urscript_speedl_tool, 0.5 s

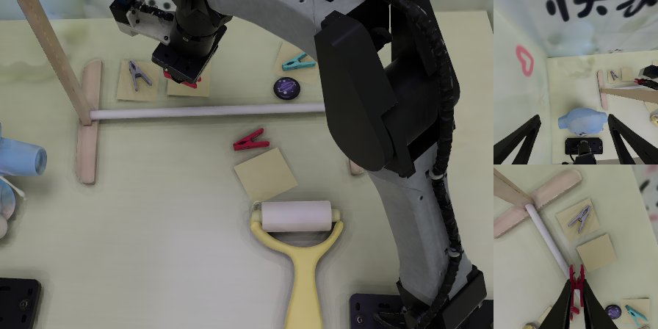R -106 615 443, -28 95 11, 43 2 90, 16. L -420 381 394, 2 87 49, 100 1 -5, 93. Camera 703, -1 90 43, 100 1 0

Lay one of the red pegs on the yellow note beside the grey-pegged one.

speedl(in_tool([0.029, 0.053, 0.076, -0.16, -0.01, 0.46]), a=5) # right
rq_move(231) # right
speedl(in_tool([0.000, 0.000, 0.000, 0.00, 0.00, 0.00]), a=5) # left
rq_move(0) # left
